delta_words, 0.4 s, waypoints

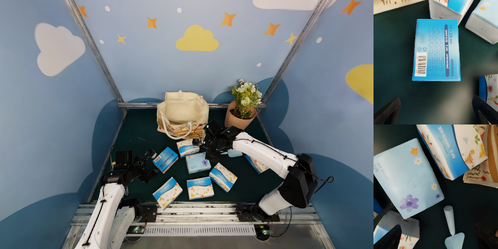R 136 655 342, -18 96 22, 20 -18 96, 94. L -188 686 258, 41 77 48, 77 -1 -63, 94. Camera 798, 1 77 63, 100 -1 0

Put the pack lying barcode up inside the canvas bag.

R left 64 down 6 near 31 tipnear 10 ccw 20 tipright 12 L right 0 tipaway 0
